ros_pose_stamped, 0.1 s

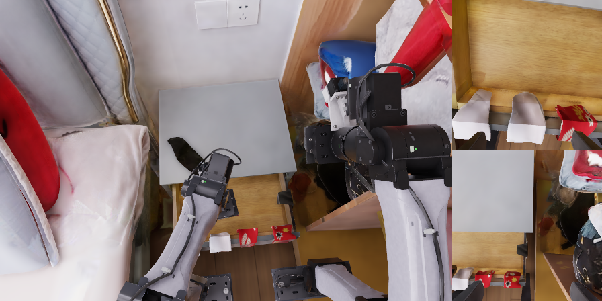R 269 -165 310, 46 1 -89, 1 -100 -1, 74. L 201 85 65, 6 0 -100, 12 -99 1, 74. Camera 44 54 844, 39 -2 -92, -10 -99 -2
right_pose: {position: {x: 0.2687, y: -0.1648, z: 0.3099}, orientation: {x: -0.972, y: -0.003, z: -0.236, w: 0.004}}
right_gripper: {position: 0.0741}
left_pose: {position: {x: 0.2007, y: 0.0845, z: 0.0654}, orientation: {x: 0.998, y: 0.061, z: 0.032, w: 0.004}}
left_gripper: {position: 0.0737}

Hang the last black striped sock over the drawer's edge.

right_pose: {position: {x: 0.2688, y: -0.1648, z: 0.3100}, orientation: {x: -0.972, y: -0.003, z: -0.236, w: 0.004}}
right_gripper: {position: 0.0753}
left_pose: {position: {x: 0.2712, y: 0.1200, z: 0.0699}, orientation: {x: 0.985, y: 0.156, z: 0.061, w: -0.039}}
left_gripper: {position: 0.0752}
